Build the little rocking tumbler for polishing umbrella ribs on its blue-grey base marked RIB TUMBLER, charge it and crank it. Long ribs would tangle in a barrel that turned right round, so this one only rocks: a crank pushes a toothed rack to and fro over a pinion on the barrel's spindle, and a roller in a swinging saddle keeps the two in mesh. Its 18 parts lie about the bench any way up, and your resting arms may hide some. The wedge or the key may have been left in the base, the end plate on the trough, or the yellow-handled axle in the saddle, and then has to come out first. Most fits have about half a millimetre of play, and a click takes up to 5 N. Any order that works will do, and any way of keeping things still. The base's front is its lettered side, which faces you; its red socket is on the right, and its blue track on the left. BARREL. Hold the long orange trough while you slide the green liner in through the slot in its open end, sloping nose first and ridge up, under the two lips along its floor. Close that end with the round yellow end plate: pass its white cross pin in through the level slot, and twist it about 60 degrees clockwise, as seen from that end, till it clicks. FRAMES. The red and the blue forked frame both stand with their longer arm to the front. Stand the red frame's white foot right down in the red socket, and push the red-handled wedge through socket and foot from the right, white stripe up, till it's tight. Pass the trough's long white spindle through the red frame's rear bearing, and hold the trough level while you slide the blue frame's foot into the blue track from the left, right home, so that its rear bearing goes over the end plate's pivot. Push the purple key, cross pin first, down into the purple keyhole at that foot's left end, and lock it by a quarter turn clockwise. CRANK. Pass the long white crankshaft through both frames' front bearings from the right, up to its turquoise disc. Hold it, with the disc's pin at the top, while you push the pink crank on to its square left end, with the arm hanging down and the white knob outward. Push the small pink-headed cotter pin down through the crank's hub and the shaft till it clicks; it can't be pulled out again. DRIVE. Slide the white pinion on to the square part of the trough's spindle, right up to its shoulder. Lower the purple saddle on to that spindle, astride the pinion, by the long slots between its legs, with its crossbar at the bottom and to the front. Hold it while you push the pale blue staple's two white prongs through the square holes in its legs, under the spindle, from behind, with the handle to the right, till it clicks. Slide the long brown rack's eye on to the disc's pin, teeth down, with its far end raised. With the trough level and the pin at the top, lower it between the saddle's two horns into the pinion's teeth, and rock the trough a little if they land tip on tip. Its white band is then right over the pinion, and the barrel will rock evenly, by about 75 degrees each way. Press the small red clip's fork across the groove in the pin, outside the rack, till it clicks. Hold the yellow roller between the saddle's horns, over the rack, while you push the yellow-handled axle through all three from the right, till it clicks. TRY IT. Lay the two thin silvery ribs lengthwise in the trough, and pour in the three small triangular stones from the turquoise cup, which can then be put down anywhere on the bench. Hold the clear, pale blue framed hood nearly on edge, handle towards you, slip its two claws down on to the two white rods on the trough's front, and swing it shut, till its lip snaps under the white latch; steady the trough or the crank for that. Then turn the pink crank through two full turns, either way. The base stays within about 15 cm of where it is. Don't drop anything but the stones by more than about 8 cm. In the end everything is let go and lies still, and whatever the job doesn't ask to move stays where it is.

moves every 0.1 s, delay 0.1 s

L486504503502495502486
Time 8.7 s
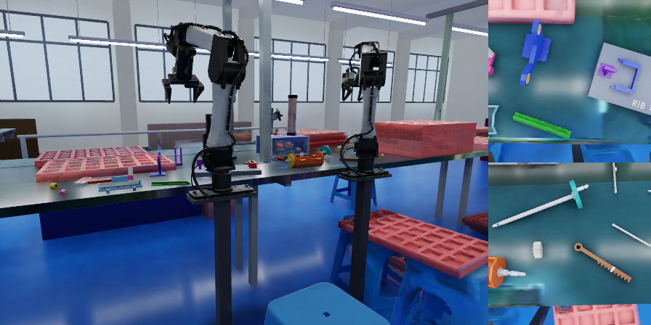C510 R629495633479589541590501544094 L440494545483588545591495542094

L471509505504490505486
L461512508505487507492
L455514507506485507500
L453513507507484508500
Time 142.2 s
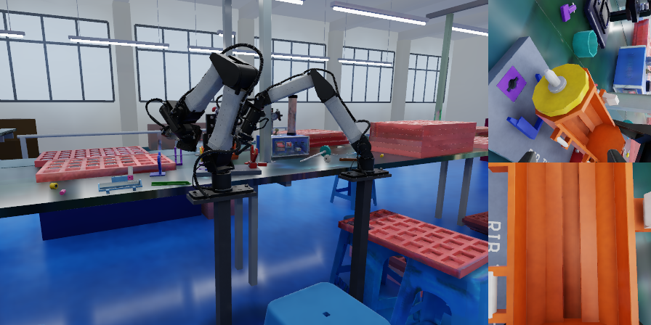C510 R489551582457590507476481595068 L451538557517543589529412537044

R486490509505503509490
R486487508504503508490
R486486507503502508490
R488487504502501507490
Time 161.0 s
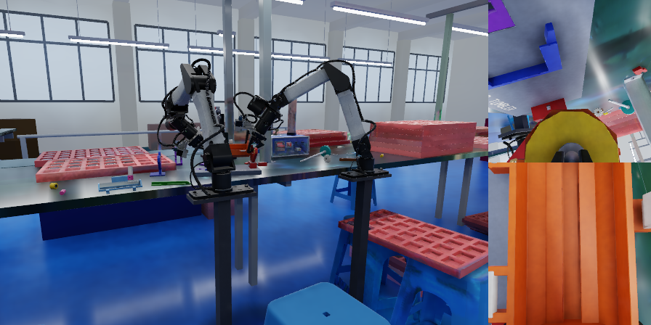C510 R502549587449585513482475595068 L461545580565569532486469594009

L501497501497498500492
L501497501
L501497501
L501497501
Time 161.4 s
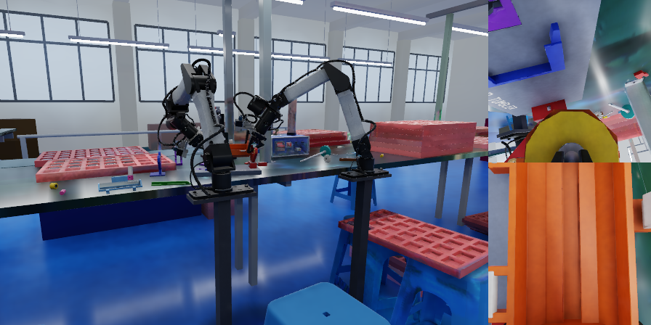C510 R502549587449585513482475595068 L461545580564571530485473595009

L501497501
L501497501
L501497501
L500497501
L501497501
L501497501
L500497501
L500497501
L500497501
L499500500500500500492
L497502499500499501492
L495504498499499502492
L494505498499499503492
L493506498499499503492
L491506498499499504492
L490506497499499504492
L488507497499499505492
L490506497499499504492
L491505497500500502492
L490504496
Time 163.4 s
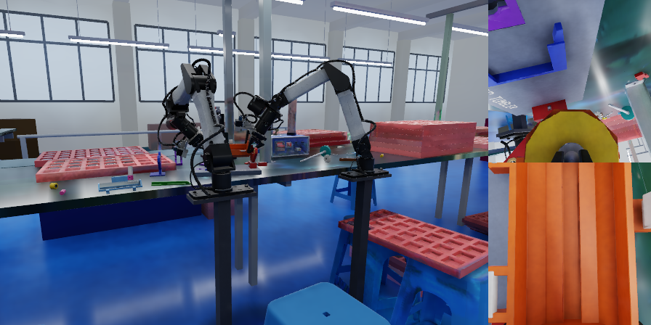C510 R502549587449585513482475595068 L461545580564571530485473595009

L489503496499500501492
L487503495
L485503495
L484503495500499500492
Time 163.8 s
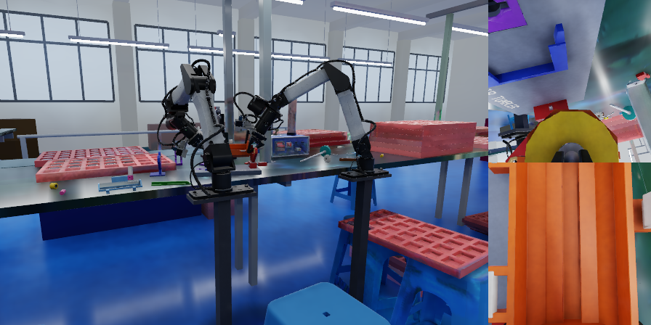C510 R502549587449585512481475595068 L460545579564571529486474596009

L484503496
L487503497
L490503497
R500499501499503500490 L497506494
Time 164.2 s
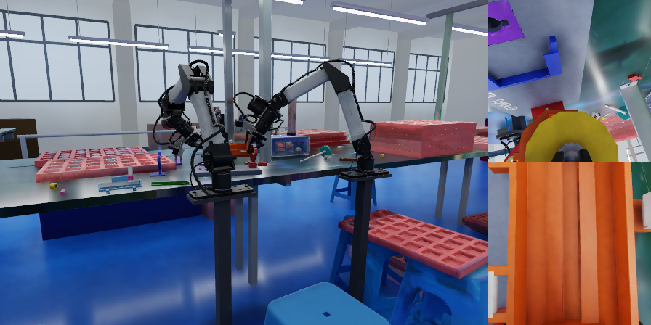C510 R502549587449585511479475594068 L457543581563570532484471594009

R500499502499504500490 L499510490496501499492
R500499502499504500490 L499511490495501499492
R500499503499504500490 L499511490495500499492
R500499503500504500490 L499510490495500499492
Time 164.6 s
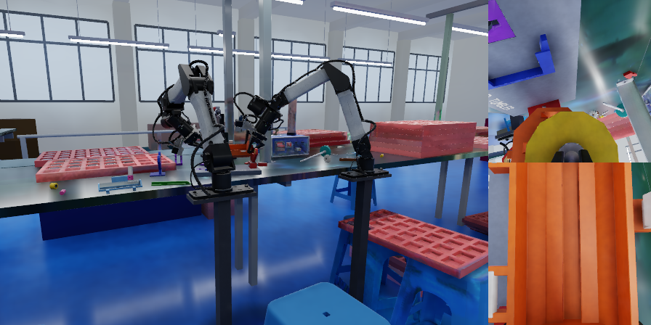C510 R502549586449586511479475595068 L456544581563570533485470594009

R499500503500503500490 L500508491495500499492
R499499503 L502507492495500499492
R499499503 L503506492496500499492
R499500502 L503504493496500500492
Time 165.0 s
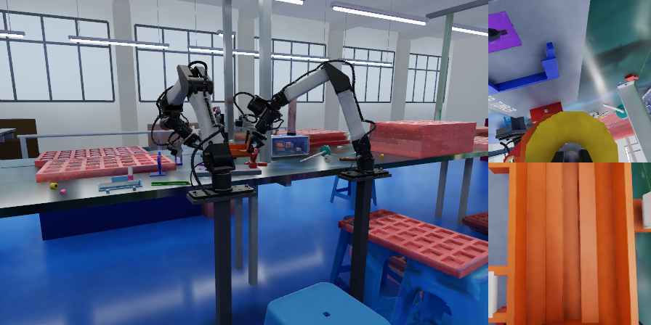C510 R502549586450586511481477595068 L456545580564570532484472595009

R499500502 L501502496
R499500502
R498500501
R498500501 L500498500
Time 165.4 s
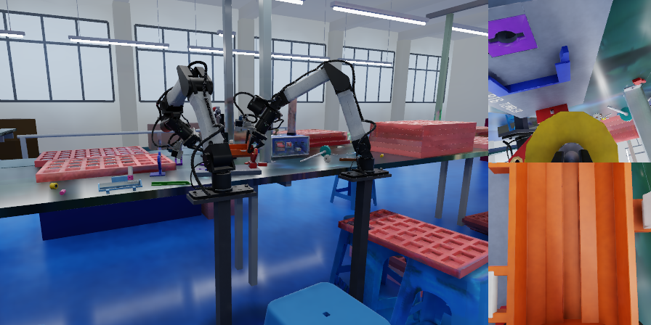C510 R502549587450586512482476595068 L456547578564571530484474595009

R498500501 L500498501
R499500502 L500497501
R498500501 L500497501
R498500501 L500497501
L500498501
L500498501
L500497501
L500498501
L500498501
L499498501
L490497499501501502492
L481496497501502504492
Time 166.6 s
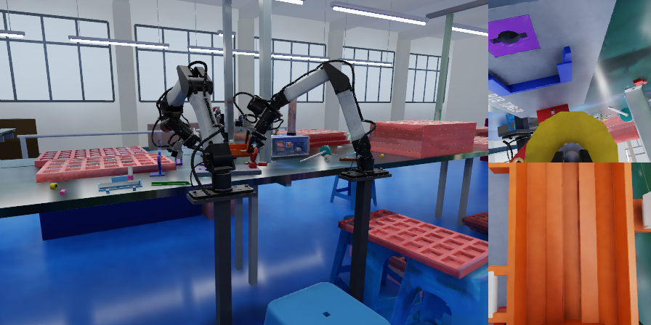C510 R502549587450586512482476595068 L456546578564571529484475596009

L477491501504503511492
L477490504506505516492
L480486505508506520492
L479476508510507524492
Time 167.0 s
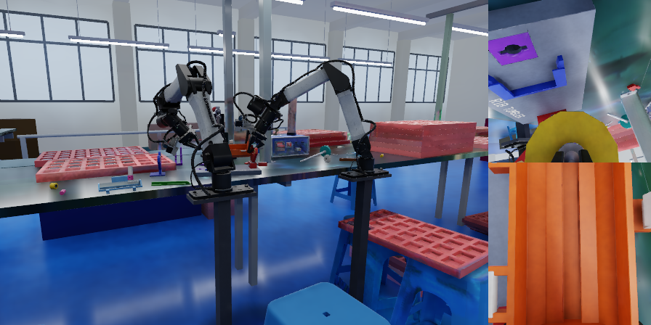C510 R502549587450586512482476595068 L450544578557577529488473595009

L477464511514507528492
L475456514517507530492
L476453515517506531492
L476454516517506531492
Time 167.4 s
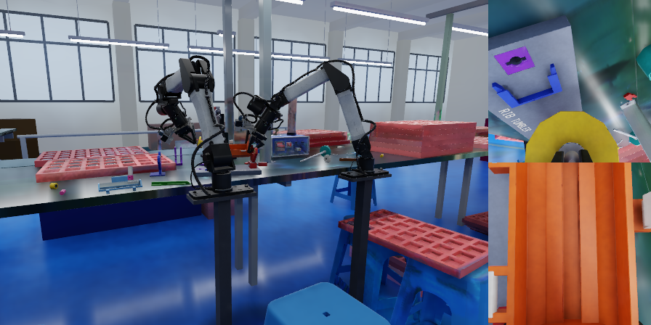C510 R502549587450586512482476595068 L445534578540585534498463593009

L475452516517505532492
L475450516517504532492
L474444515517503533492
L474440516518502533492
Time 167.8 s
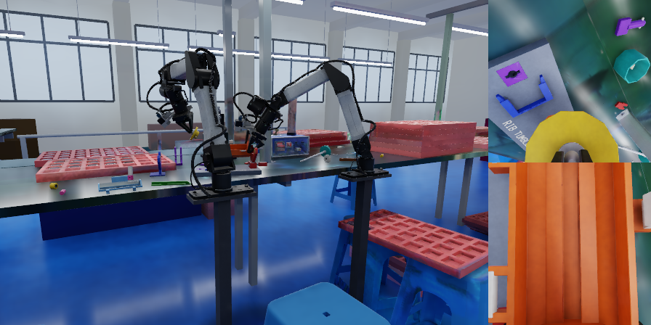C510 R502549587450586512482476595068 L440523579521589541510457590009

L474435514519501534492
L475433512519500534492
L475428509520499534492
L475424509521498534492
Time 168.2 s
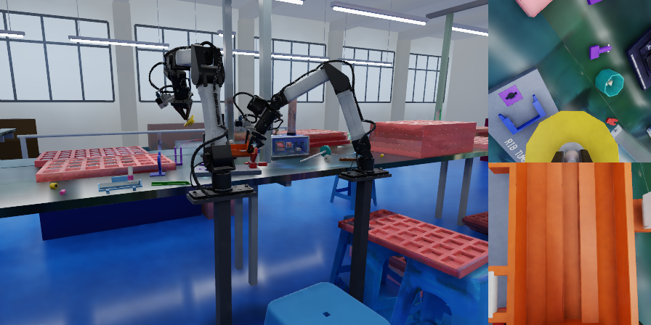C510 R502549587450586512482476595068 L436508578499587550521452585009

L476420506521497534492
L478418503521496534492
L479416498521495534492
L480414494522494534492
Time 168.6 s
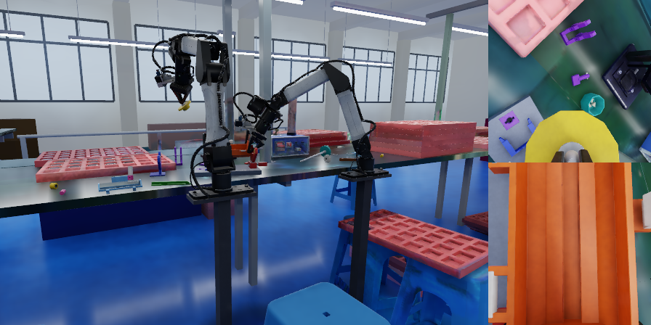C510 R502549587450586512482476595068 L433491575478578559530448580009

L481412489522493535492
L484428495519495528492
L485427493519494529492
L485427487518493530492
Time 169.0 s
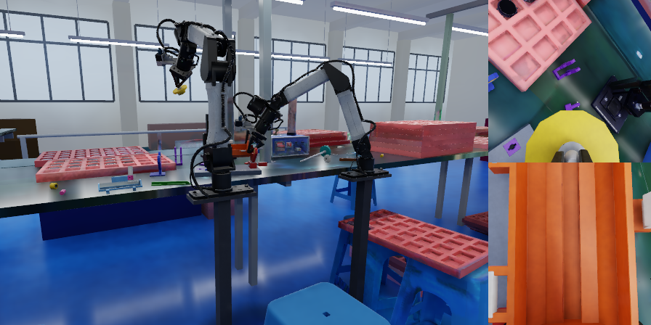C510 R502549587450586512482476595068 L431476569460565564536447576009

L485421478519492534492
L485428468517491535492
L485440463514490535492
L485457476510491528492
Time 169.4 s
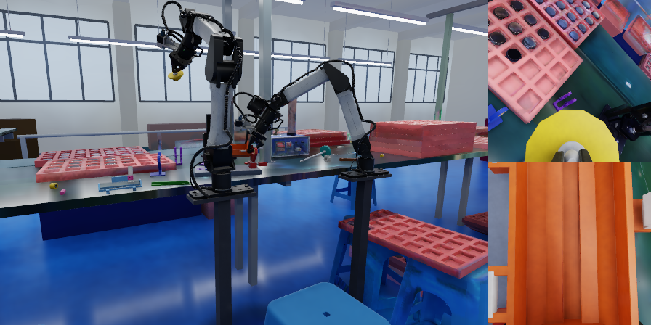C510 R502549587450586512482476595068 L431462558443548567544450574009

L483480488505494523492
L481499497500496519492
L482514497497497517492
L484514498497499515492
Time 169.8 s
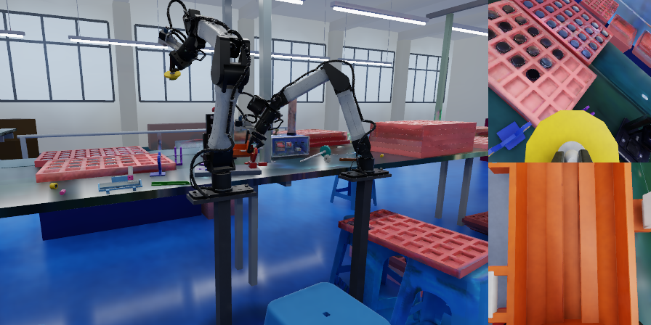C510 R502549587450586512482476595068 L430469553437547562548461579009

L485510499499500514492
L485508500500500513492
L487498504503500512492
L487501504503500511492
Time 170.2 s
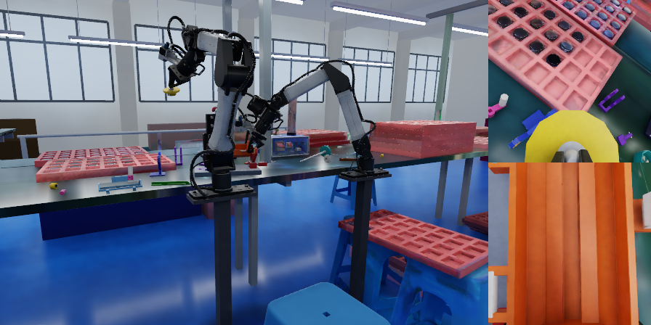C510 R502549587450586512482476595068 L429482550438554557550472582009

L487505504503501511492
L487514502501501510492
L488503504503501510492
L488503506503502510492
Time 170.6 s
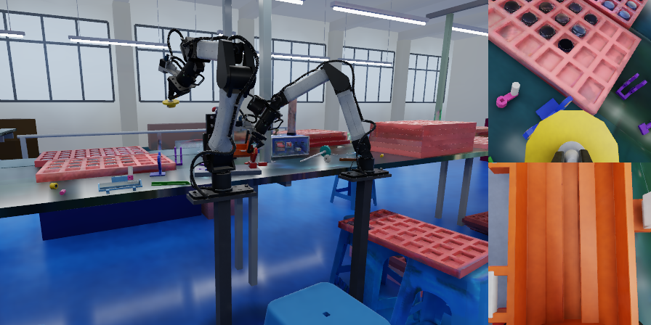C510 R502549587450586512482476595068 L429494548439559552551479583009

L488505507503502510492
L489516505501503509492
L490506507503502509492
L490506507504502509492
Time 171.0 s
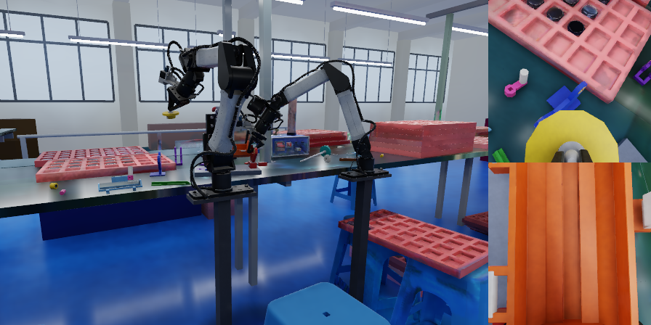C510 R502549587450586512482476595068 L429505546441565548552485584009

L490506507504503510492
L490516505502503509492
L489507506504502509492
L489507508504502509492
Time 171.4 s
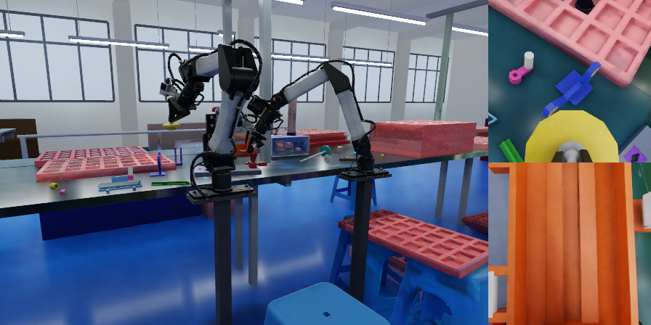C510 R502549587450586512482476595068 L429515544443569544554491584009

L490508508505502509492
L491517506503503509492
L492523507503502508492
L492523510504502508492
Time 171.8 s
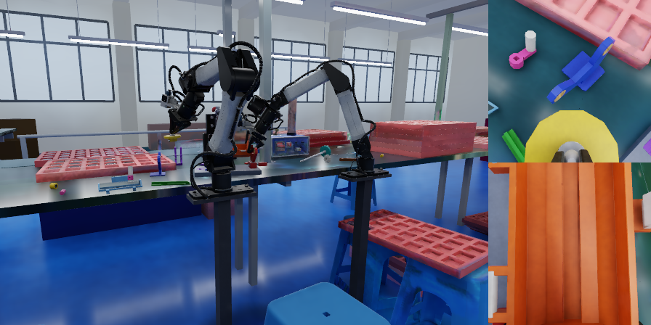C510 R502549587450586512482476595068 L431527542445573541556495583009

L491519513506501509492
L491517523508500510492
L491517531509500510492
L492519538509500510492
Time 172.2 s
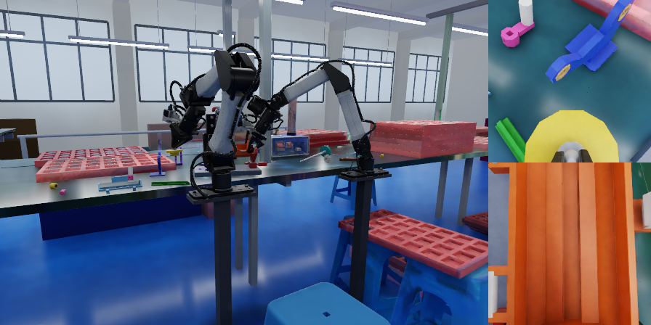C510 R502549587450586512482476595068 L432539543447575540557498582009

L492521535510498510492
L493521531510498510492
L492513527511497509492
L490509522511498509492
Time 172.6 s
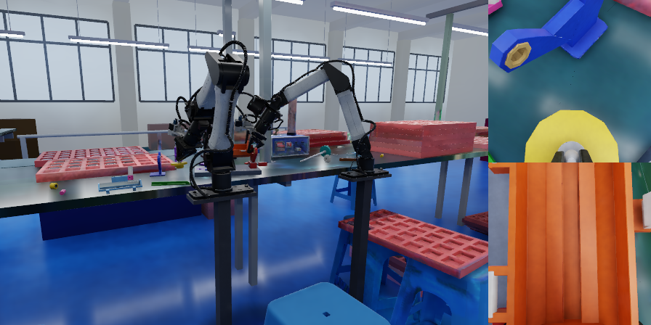C510 R502549587450586512482476595068 L435553548448576538559500581009

L489505519511498509492
L489501515510498509492
L490501514509498508492
L490499514509498508492
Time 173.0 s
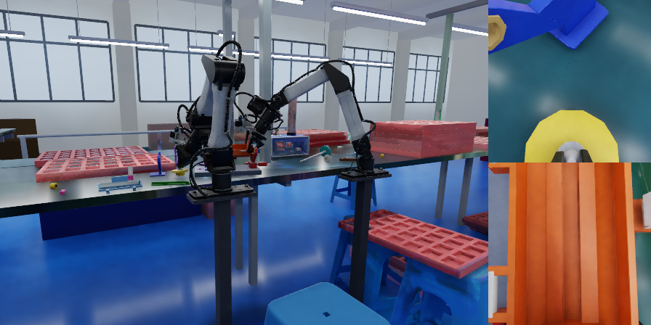C510 R502549587450586512482476595068 L435558549447575539559499581009

L490499513509499508492
L491499511508499507492
L491498511507499507492
L491497511507499507492
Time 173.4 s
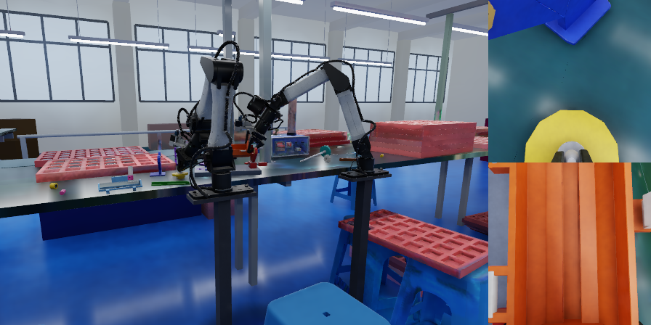C510 R502549587450586512482476595068 L435561549447575540559499581009

L492499509506499506492
L494502506505499506492
L495503505504499505492
L495503504503499505492
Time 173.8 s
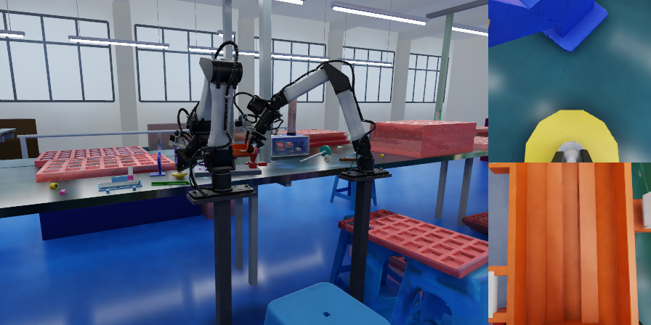C510 R502549587450586512482476595068 L434561550445572542559498581009

L496503503502499504492
L497503502502499504492
L498503501501499503492
L498503501501499503492
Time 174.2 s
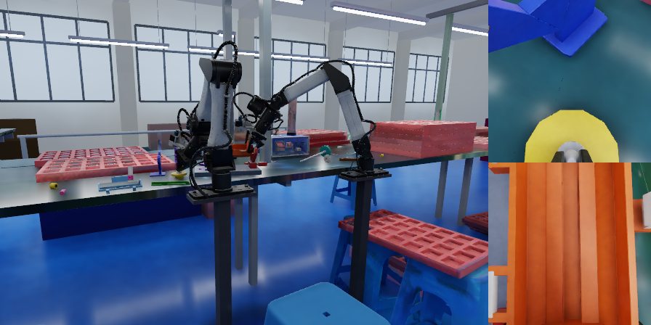C510 R502549587450586512482476595068 L433561551444571542558498581009

L498503501
L499503500
L500502499
L501502499
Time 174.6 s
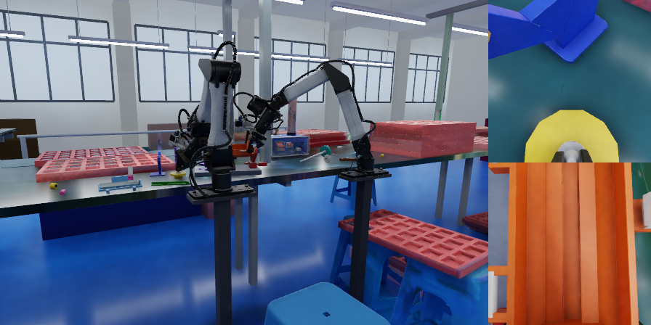C510 R502549587450586512482476595068 L432561551442569543558498582009

L501501499
L500499499500499500492
L500499500
hold
L500499500500500500518
L500499500500500500518
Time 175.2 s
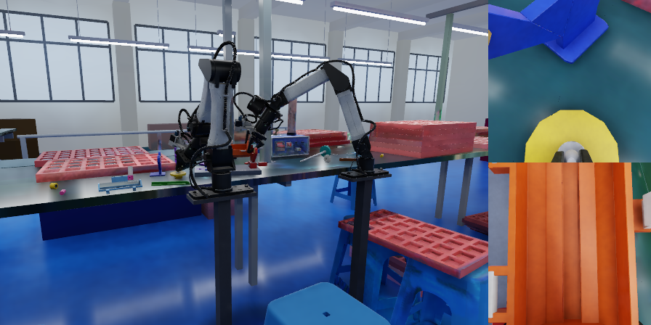C510 R502549587450586512482476595068 L432561551442569543558498582011

L500499501500500500514
L499495503
L498494504
L498494504
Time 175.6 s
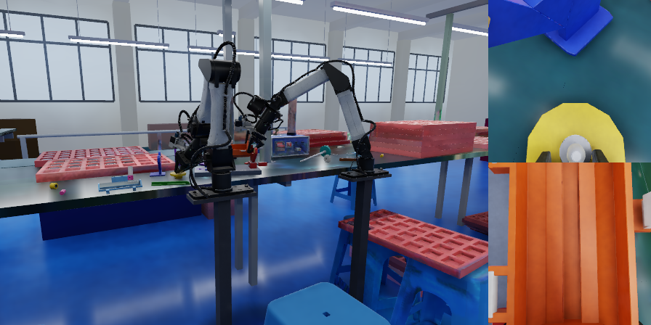C510 R502549587450586512482476595068 L433562550442570541557499582025

L498494505
L498494504
L498494504
L498494504
L498494504
L498494504
L498494504
L499495503
L499497502
hold
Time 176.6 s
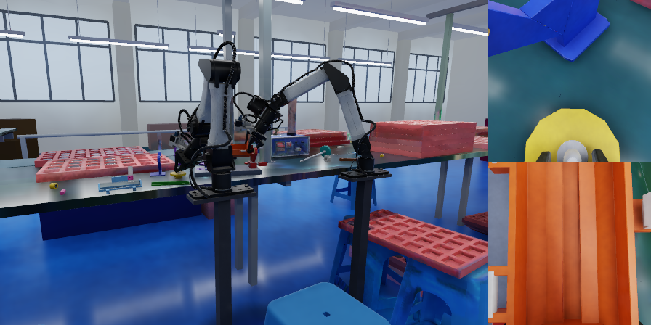C510 R502549587450586512482476595068 L432561551442570542557498582025

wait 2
L508495491498499499500
L515492482495498498500
L522488473494498496500
L525489466492497494500
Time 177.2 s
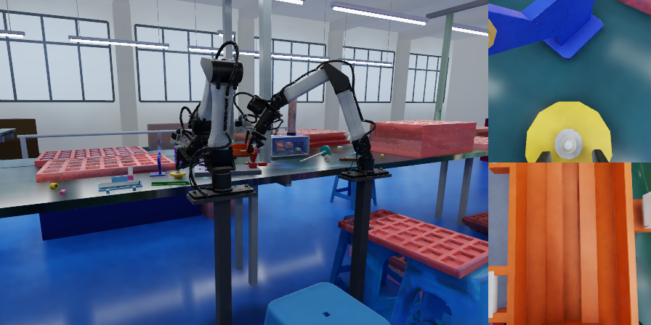C510 R502549587450586512482476595068 L436557549443569544558497581025

L522497455488494490500
L518503448484492486500
L512509456485493488500
L507511462484492484500
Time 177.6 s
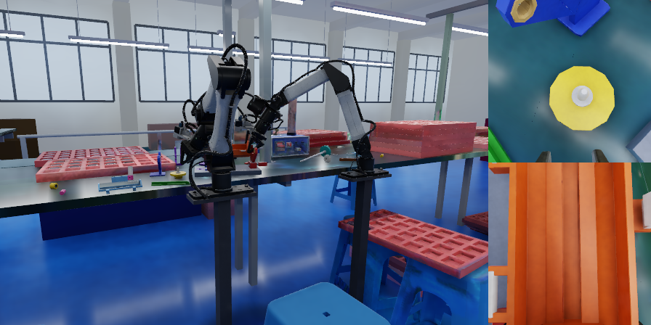C510 R502549587450586512482476595068 L441552540446576537554498584025

L503510466485491481500
L498505470486489478500
L499506472486489476500
L502508474486489474500
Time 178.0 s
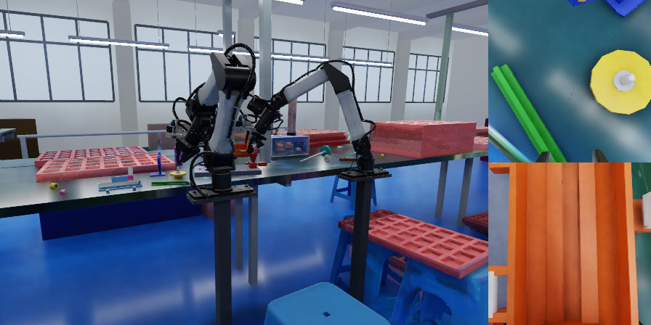C510 R502549587450586512482476595068 L437549533454586523543499590025

L503508474487489473500
L503505477488489472500
L503504478490488471500
L502503481491488471500
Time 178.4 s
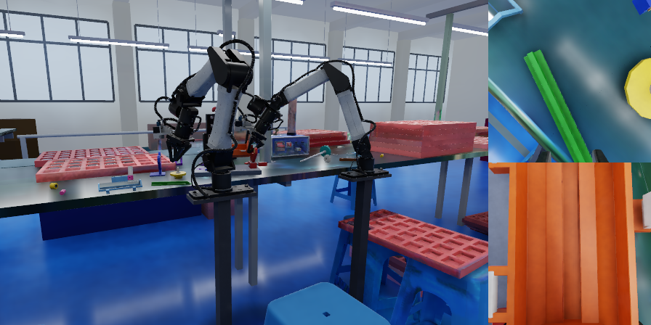C510 R502549587450586512482476595068 L432547528469595510529500596025

L503503481492487471500
L502503482493487470500
L501502483494486469500
L498501486495486469500
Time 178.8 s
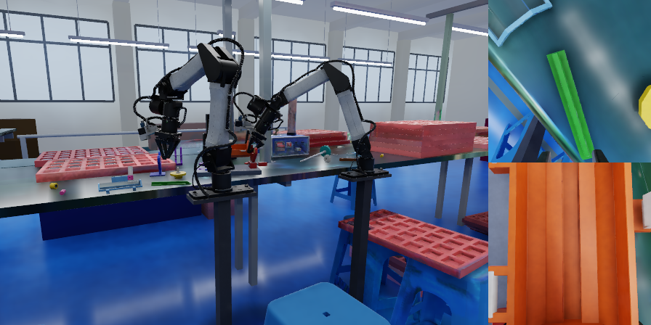C510 R502549587450586512482476595068 L425545525487599503513498599025

L496500488497485469500
L491501492498486471500
L490502494499487473500
L494504496499490476500
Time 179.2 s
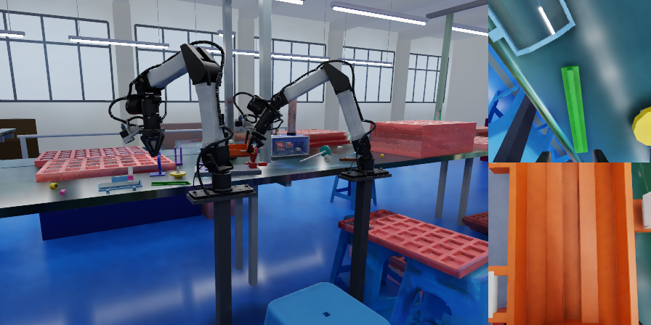C510 R502549587450586512482476595068 L414542524504600503498497600025

L500510497499492479500
L505514497499494482500
L507517498499495484500
L506517497499495485500
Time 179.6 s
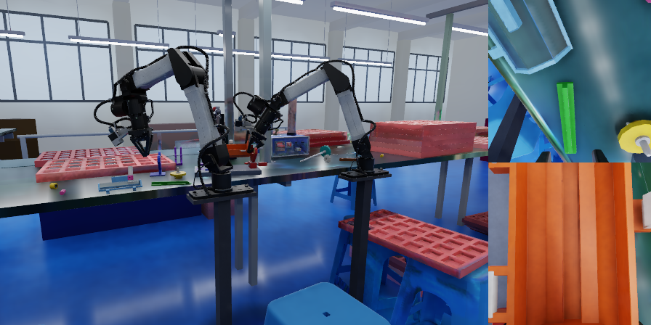C510 R502549587450586512482476595068 L409543525511599504493497600025

L506515497499495486500
L510516496499496487500
L515517495499497487500
L518518494498498488500
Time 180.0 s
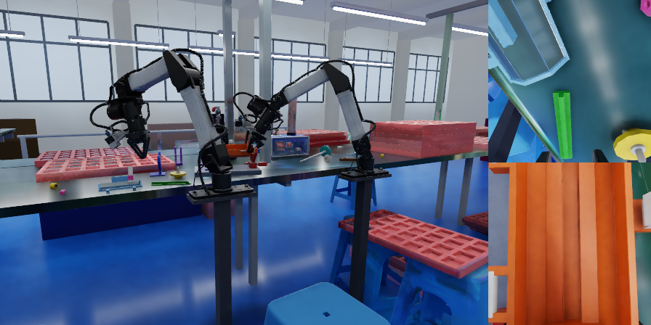C510 R502549587450586512482476595068 L407545525513599505491496600025

L519521493498498488500
L519522493498498488500
L518521494498498488500
L515518495499498490500
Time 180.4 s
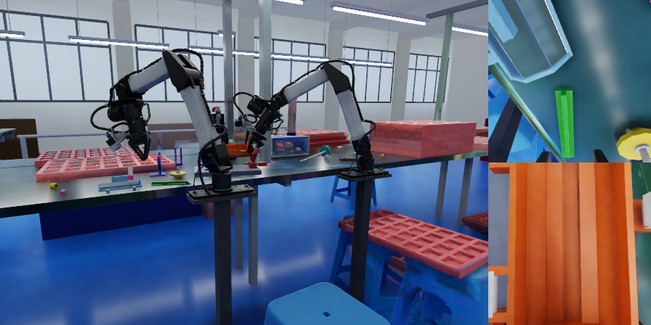C510 R502549587450586512482476595068 L408546525515599504491497600025

L514517496499498490500
L514517496499498490500
L514516496499498490500
L514516496499498490500
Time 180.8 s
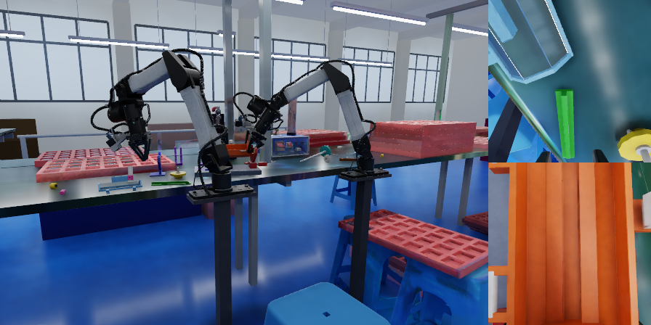C510 R502549587450586512482476595068 L409547525515599504491497600025

L512514496499498491500
L509510497499498493500
L505504497499498496500
L504500498
